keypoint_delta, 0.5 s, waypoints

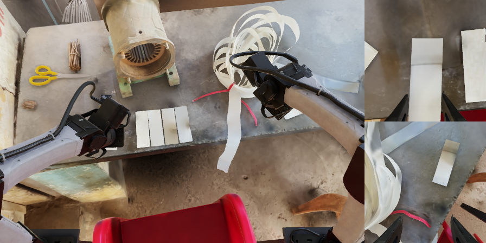R 282 744 404, 37 86 35, 63 5 -78, 59. L -214 814 321, -4 92 39, 100 3 3, 42. Camera 866, 0 91 41, 100 0 0

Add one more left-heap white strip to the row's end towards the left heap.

R578563549547504474505496440 L540513510486492520499494511
